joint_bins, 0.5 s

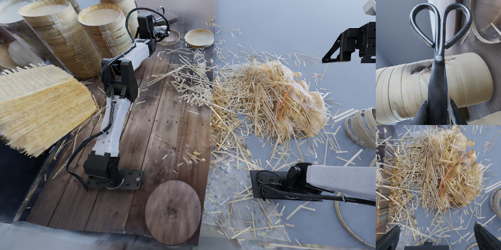R joints -14 76 99 -84 -5 -11, 274 -359 321, 50 -2 -86, -2 -100 1, 92. L joints -6 164 149 6 -25 94, 754 300 157, 93 33 -14, -18 8 -98, 25. Camera -68 20 573, 48 5 -88, 5 -100 -3

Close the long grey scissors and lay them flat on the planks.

128 128 128 128 128 128 255 125 141 131 137 129 130 0
